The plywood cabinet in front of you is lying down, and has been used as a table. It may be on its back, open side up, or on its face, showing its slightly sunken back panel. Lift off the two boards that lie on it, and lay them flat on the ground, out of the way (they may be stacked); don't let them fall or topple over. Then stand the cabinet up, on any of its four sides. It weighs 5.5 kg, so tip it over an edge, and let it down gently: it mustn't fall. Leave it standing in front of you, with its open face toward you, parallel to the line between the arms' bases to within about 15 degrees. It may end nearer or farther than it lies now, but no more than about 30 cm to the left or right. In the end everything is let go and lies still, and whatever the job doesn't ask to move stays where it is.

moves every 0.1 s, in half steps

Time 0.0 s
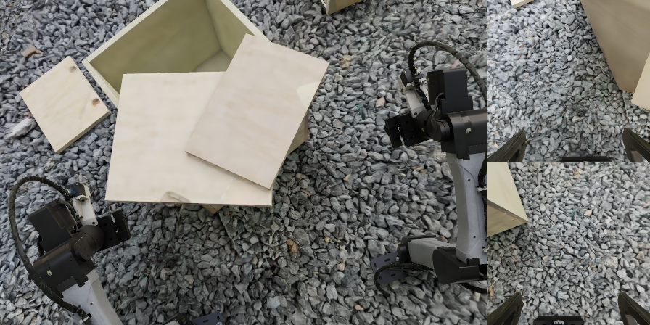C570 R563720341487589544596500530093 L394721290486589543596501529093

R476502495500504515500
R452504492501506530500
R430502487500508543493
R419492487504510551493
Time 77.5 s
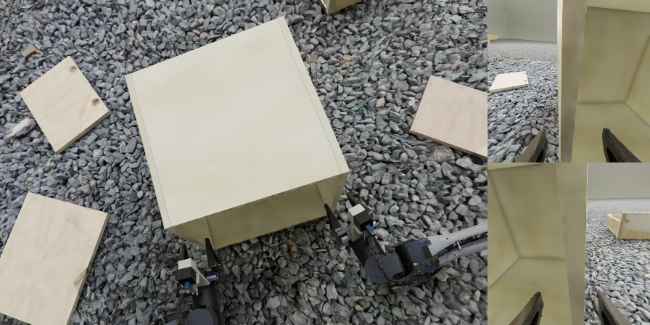C570 R524741303454503589589506546055 L442740281483501599598492517055

R526516472496464483500 L530520467494520510500
R510508480491466475500 L537514487490518513500
R497500481485468473500 L540504501487516510500
R491504484486474475500 L532500506489512506500
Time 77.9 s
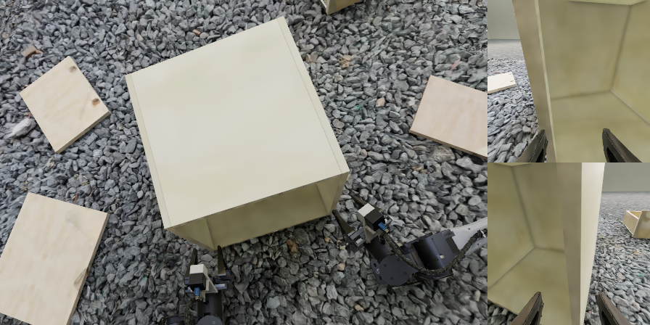C570 R527738301441510580580504559055 L449741278494504600600498506055

R491516486486480475500 L532504512486516503500
R494522489489486479500 L524508516485516500500
R493512491490488483500 L521504517486516499500
R495506491489490489500 L525504514486516499500
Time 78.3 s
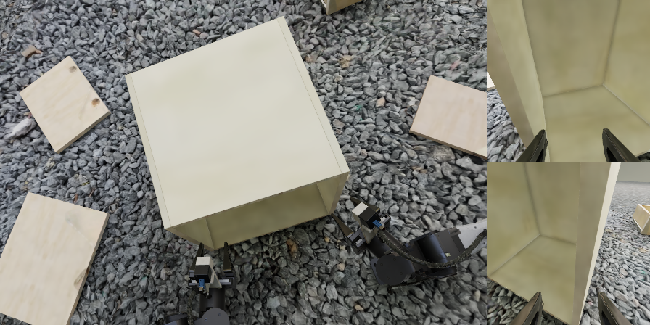C570 R526739299437519575576499565055 L452741281500510600600499500055

R496504494490494494500 L520506508489514500500
R496504494493496495500 L514500501487512501500
R498504495 L507496494484512502500
R499502497 L502488490481512503500
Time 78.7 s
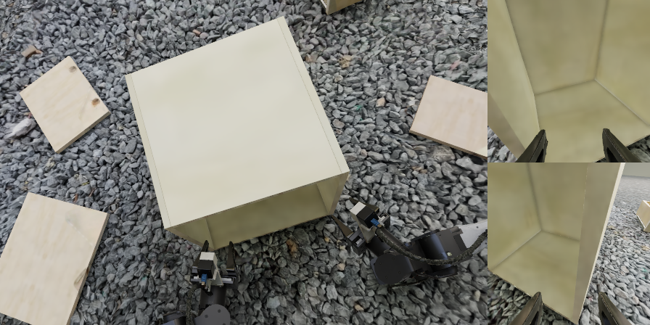C570 R526740299436524573575498566055 L455741281508515599600499492055

L496492488479512505500
L493502491483508504500
L490510494490504505500
L491514496494500504500
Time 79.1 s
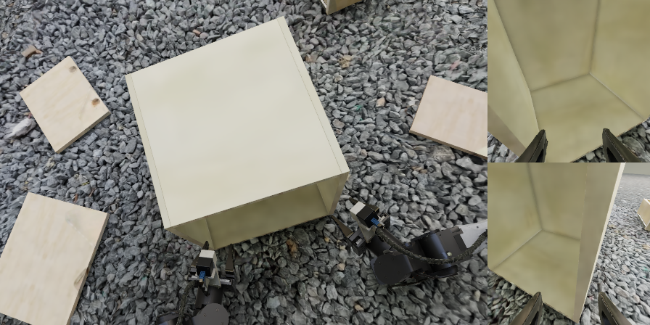C570 R526740299436525573575499566055 L456739280513523596599500486055

L492508499
L492504499
L492502499
L492502499
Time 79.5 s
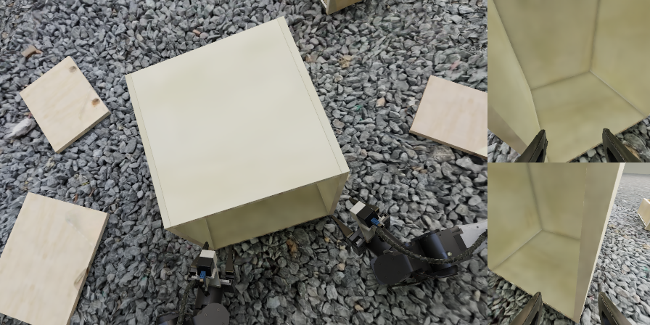C570 R526740299436525573575500566055 L455740280513524596599501486055

L494498500
L496496500
L497496501
L497496501
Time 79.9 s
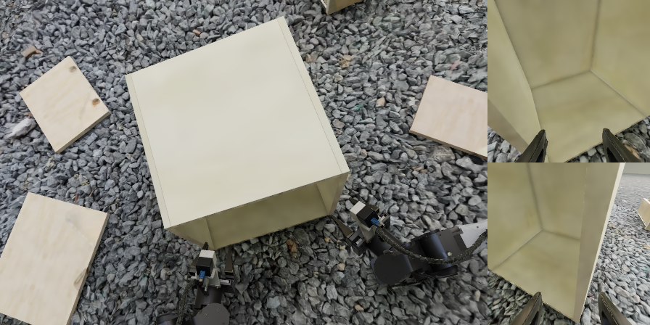C570 R526740299436525573575500566055 L455740280513525596599501487055

L497496501
L497496501
L497496501
L497496501
hold
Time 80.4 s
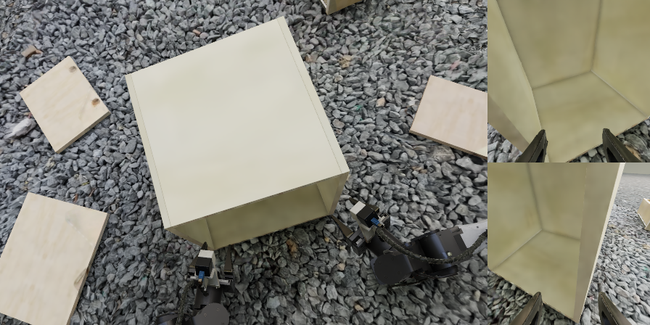C570 R526739299436525573575500566055 L454740280512524596599500487055

hold
hold
hold
hold
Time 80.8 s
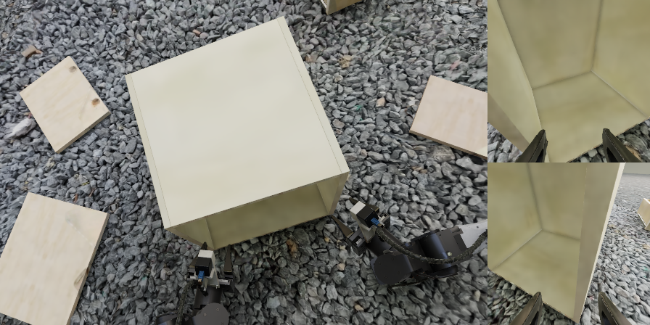C570 R526739299436525573575500566055 L454740280512524596599500488055

hold
hold
hold
hold
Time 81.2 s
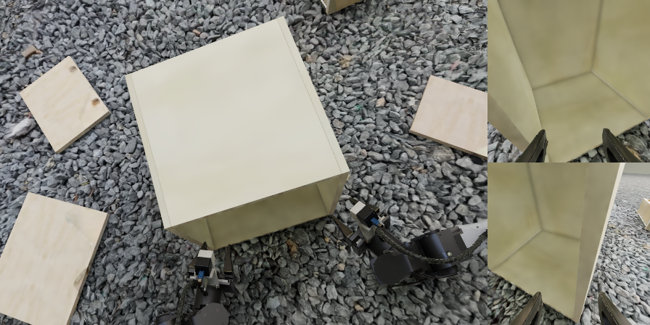C570 R526739299436525573575500566055 L454740280512524596599500488055

hold
hold
hold
hold
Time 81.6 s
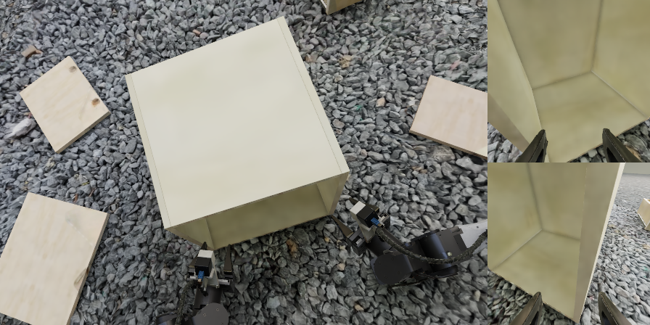C570 R526739299436525573575500566055 L454740280512524596599500488055

done
